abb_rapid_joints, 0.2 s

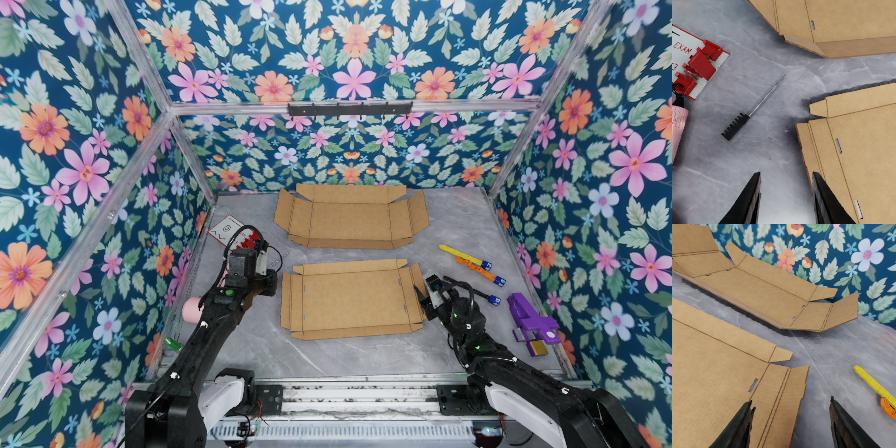R joints 24 52 4 32 6 -15, 280 -200 111, 91 30 -29, 38 -88 28, 56. L joints -6 61 40 -26 4 1, 303 263 131, 65 -14 -75, -17 -99 4, 36. Camera -107 50 910, 61 1 -79, 0 -100 -2
T_ROB_R: MoveAbsJ [23.6,51.8,4.5,32.1,5.7,-14.5], vmax, fine, tool0;
T_ROB_R: g_MoveTo 55.9;
T_ROB_L: MoveAbsJ [-6.5,60.5,39.9,-26.3,4.1,0.7], vmax, fine, tool0;
T_ROB_L: g_MoveTo 36.5;

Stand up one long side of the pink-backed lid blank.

T_ROB_R: MoveAbsJ [31.4,46.2,3.9,24.1,10.5,-19.7], vmax, fine, tool0;
T_ROB_R: g_MoveTo 47.6;
T_ROB_L: MoveAbsJ [-10.0,62.7,47.2,-42.1,3.0,0.1], vmax, fine, tool0;
T_ROB_L: g_MoveTo 23.9;
